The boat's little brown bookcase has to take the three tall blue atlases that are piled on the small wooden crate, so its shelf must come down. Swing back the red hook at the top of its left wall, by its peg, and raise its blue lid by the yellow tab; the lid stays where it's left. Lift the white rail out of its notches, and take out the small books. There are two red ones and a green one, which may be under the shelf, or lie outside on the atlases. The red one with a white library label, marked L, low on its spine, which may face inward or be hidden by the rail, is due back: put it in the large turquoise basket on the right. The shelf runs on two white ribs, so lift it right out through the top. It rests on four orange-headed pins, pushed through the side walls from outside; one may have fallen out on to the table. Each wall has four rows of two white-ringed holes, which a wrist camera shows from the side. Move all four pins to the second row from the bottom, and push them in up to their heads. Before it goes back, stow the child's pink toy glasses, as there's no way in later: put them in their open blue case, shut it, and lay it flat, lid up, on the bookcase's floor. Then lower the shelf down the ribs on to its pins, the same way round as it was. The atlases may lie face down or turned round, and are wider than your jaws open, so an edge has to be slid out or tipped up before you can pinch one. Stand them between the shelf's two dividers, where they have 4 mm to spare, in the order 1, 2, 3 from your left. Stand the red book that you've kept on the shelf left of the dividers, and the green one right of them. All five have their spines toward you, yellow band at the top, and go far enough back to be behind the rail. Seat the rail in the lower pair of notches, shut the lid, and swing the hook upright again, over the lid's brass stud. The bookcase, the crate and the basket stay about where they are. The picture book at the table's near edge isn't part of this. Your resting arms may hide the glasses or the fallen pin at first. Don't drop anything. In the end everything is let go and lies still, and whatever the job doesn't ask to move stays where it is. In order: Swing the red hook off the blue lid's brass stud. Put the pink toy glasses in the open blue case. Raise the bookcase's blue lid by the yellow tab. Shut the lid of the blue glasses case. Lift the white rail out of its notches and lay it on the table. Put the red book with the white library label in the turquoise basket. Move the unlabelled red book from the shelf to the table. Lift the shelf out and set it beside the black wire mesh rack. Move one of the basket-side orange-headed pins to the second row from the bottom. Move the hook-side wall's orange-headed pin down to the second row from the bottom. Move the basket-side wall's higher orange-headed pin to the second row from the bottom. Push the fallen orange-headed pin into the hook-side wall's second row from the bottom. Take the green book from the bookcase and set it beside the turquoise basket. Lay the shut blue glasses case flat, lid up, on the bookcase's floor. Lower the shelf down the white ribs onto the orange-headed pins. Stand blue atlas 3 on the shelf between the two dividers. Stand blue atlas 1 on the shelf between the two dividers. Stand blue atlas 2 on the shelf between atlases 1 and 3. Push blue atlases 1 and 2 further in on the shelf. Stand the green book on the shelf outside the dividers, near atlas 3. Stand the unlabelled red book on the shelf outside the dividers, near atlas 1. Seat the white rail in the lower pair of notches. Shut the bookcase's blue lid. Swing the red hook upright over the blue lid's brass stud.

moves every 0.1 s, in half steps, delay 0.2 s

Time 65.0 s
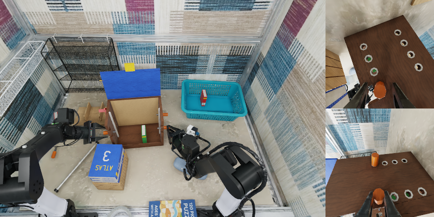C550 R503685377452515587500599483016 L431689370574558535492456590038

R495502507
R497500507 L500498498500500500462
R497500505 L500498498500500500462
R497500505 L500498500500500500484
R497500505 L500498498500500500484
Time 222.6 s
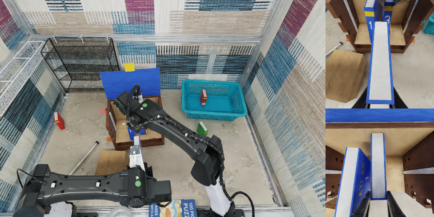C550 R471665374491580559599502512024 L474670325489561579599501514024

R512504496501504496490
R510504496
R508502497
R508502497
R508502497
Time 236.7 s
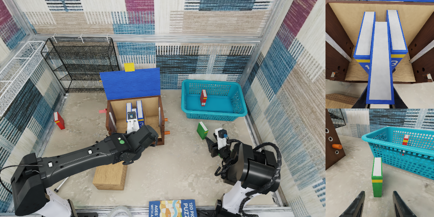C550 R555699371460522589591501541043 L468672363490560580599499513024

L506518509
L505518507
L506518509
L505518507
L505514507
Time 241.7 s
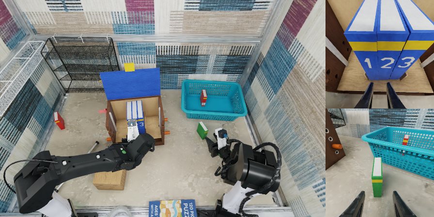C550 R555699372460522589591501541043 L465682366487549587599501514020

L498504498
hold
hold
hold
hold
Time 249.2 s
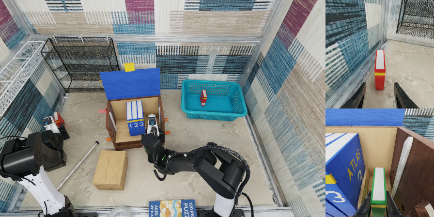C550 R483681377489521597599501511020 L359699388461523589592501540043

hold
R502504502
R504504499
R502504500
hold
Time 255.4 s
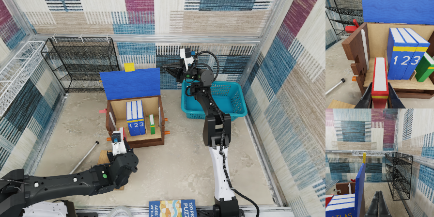C550 R497629418403477503503500600000 L453673354485523596599499515019

L488498498501496506490
L491498497
L493498497
L496500499
hold
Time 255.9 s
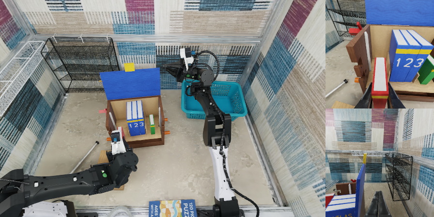C550 R497628418403477503503500600000 L452672354483522596598501518019

R500504502
R500504502
R498506502
R498504502
R500504502
R500504502
R500504502
R498504502
R500504502
R500504502
R500504502
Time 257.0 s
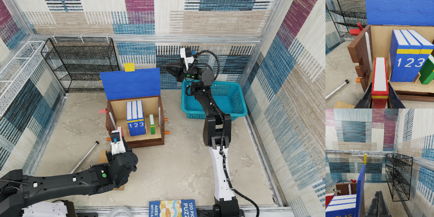C550 R497628418403477502503499600000 L452672354482522596598502518019

R500504502
R500504502
R500504502 L502514512499504496490
R498504502 L502530526501506496490
R498504502 L504544536499508496490
R500504502 L511550543498510498490
R500504502 L519532554500512498490
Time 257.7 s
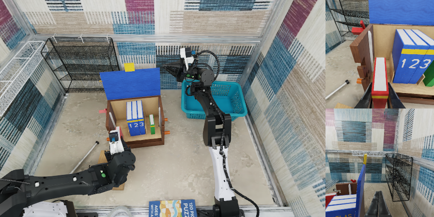C550 R497628418403477502503499600000 L449676356481522596598501519019

R500504502 L520514564501512496490
R500504502 L521500569503512495490
R500504502 L522494571503510495490
R500504502 L520496564503508495490
R498504502 L517500552501506496490
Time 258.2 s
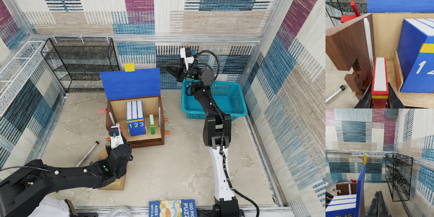C550 R497628418403477502503499600000 L446682367480523595598503520019

L517502532501508496490
L521500519501508496490
L524498512501508496490
L524498510499508496490
L522498511499508496490
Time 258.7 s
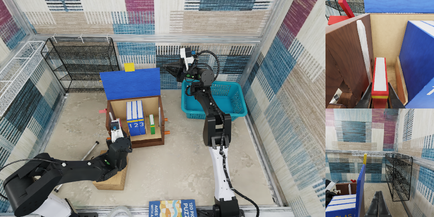C550 R497628418403477503503499600000 L446682372480523595598502520019

L522498511499506496490
L518500509
L513502504
L506502501
hold
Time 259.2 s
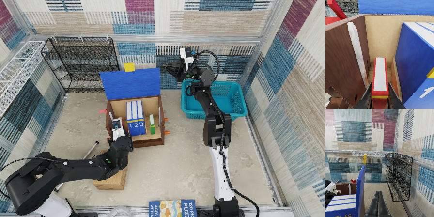C550 R497628418403476503503499600000 L448682374483523596598501517019

hold
hold
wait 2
L498502498500500500514
L500502500500500500511
L500502500500500500509
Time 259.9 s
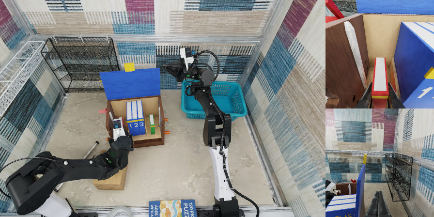C550 R497628418403476503503499600000 L448682374483523596599500517020

hold
hold
hold
L495506470498498502500
L490510441495496507500
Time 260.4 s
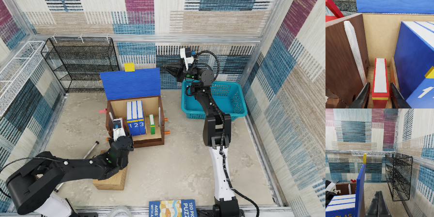C550 R497628418403477503503500600000 L449682374483523596598500517030

L488524411484502517500
L483530393476506528500
L457544387453522546500
L434566381429536564500
L401562388411548565506
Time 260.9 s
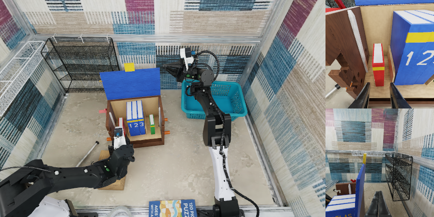C550 R497628418403477503503500600000 L451684360489531595599509509030

L385556393400556559506
L369550402395556550508
L373540403393558538505
L374546411389554528500
L377550417386550519500
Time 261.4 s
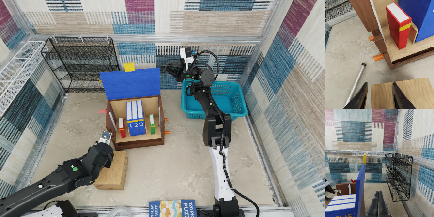C550 R497628418403477503503500600000 L428685348494570571593530478039

L387546431390542506500
L400540443398534494500
L423542460417528487500
L439538473435520486500
L473542474458516489500
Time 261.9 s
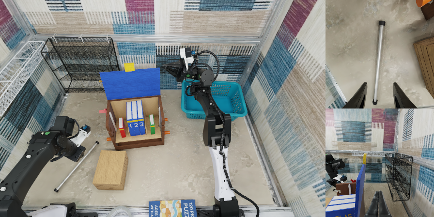C550 R497628418403477503503500600000 L397693344494599513589511456039

L496544472474510492500
L507526470487506494500
L508518472491504495500
L508510476491504495500
L506510477493504495500
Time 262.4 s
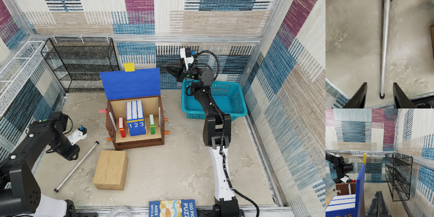C550 R497628418403477503503500600000 L394698343497600502588504452040

L508510476491502495500
L506510477491502495500
L505506479493502497500
L503502483493502497500
L502500488
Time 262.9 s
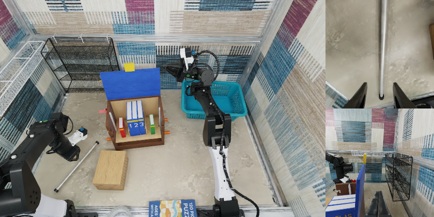C550 R497628418403477503503500600000 L395699342498600500587502451040

L501498492
L501498496
hold
hold
hold
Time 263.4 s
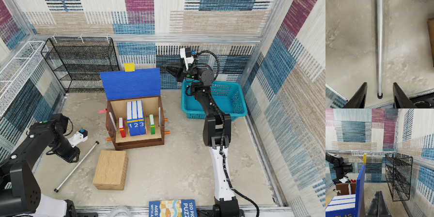C550 R497628418403477503503500600000 L395699341499600498587500451040

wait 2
L498524511506498501500
L495550521512498502500
L497574519511498502500
L496582523511498502500
L497574517504498501500
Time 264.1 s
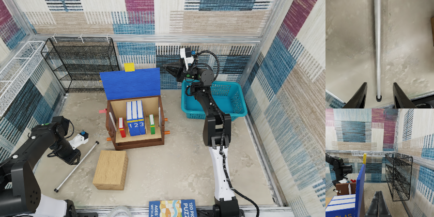C550 R497628418403477503503500600000 L396707339499600498587500451040

L499568506500498500500
L499542506
L498524511
L496512515
L498510512
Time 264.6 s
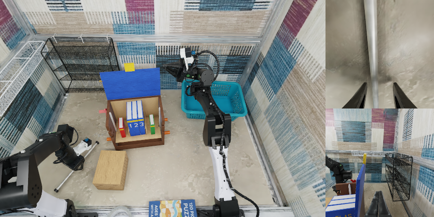C550 R497628418403477503503500600000 L396715338499600498587500451040

L497510509500498500460
L499510506500498500460
L499508504500498500483
L499508504500498500491
L499508504498500500491
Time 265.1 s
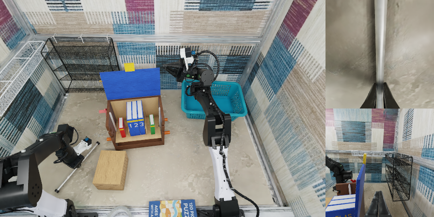C550 R497628418403477503503500600000 L396716339499600499587500451009

L499508504500500500491
L501474504
L501442504504504501491
L515410481523516506491
L532386458544530509491
L546382444558546521491
L556394446558558533491
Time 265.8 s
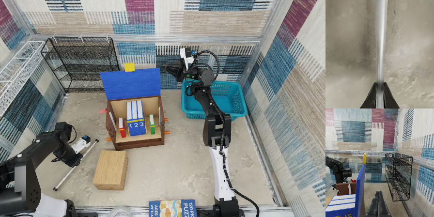C550 R497628418403477503503500600000 L398702337496599516583512446009

L572414484553564542491
L580426517552562548491
L606434556552550546491
L625434583555536540491
L640436601562522530491
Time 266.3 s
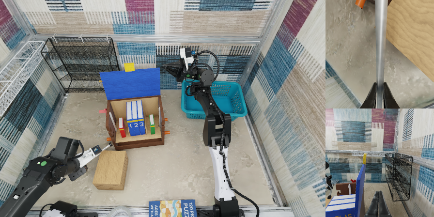C550 R497628418403477503503500600000 L417688332494588547546545423009

L650428609568514521491
L653428607573508514491
L656424602576506508491
L656430598576502504491
L651434595573498502491
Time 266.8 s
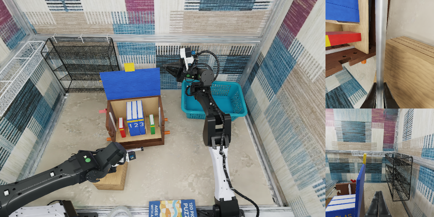C550 R497628418403477503503500600000 L450688346490570571509571430009

L624444587563496502491
L600454579553496502491
L548458569538492498491
L514462563528490496491
L501458544521490494491
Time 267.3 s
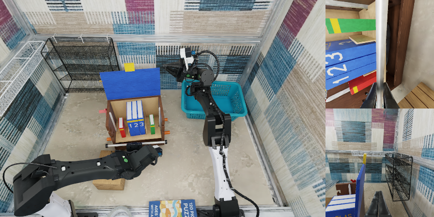C550 R497628418403477503503500600000 L469690357489553584500585447009

L500456535519492493491
L506460523517494493491
L509462519517494493491
L507464517515494493491
L507464517515494493491
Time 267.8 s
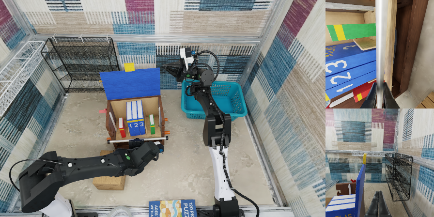C550 R497628418403477503503500600000 L468689360488551585500586449009

L507468515513494494491
L504476512511494494491
L501488506506496497491
hold
hold
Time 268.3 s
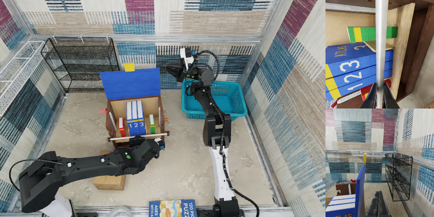C550 R497628418403477503503500600000 L469684362487545588504589455009

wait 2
L496504503
L491504506500502498491
L489506508
L490506504
L495508497
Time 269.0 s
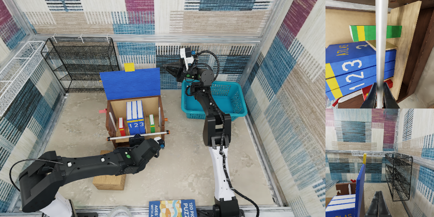C550 R497628418403477503503500600000 L468684364486544589505590456009

L497508494496504499491
L497508494496504499491
L499508494496504499491
L499506494496504499491
L499502494
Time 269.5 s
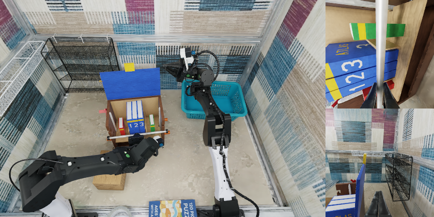C550 R497628418403477503503500600000 L468685364486545588505589456009

L499498496
L501494504
L502494512502502498491
L503496516
L503496518
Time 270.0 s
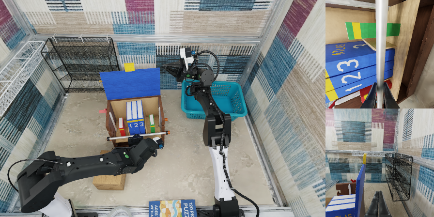C550 R497628418403477503503500600000 L468685364487546588505589454009

L503498518
L503500516
L503500516
L501502516
L503502516
